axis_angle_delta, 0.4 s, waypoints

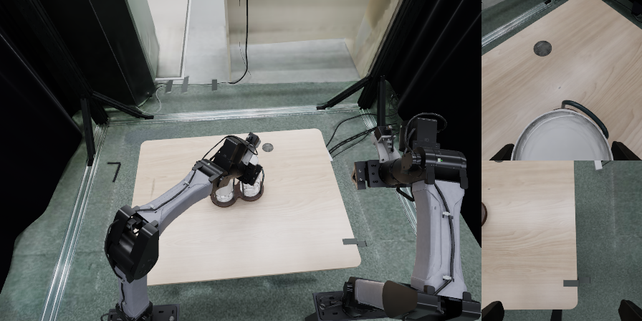R 269 -353 315, 44 2 -90, -2 -100 -3, 92. L 418 -40 180, 55 -46 -70, -64 -77 0, 77. Camera -86 9 954, 56 -2 -83, -7 -100 -2

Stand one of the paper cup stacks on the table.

left position: 0.6 -0.4 0.8; rotation: -0.57 -0.68 0.46 1.1; gripper: 7.6
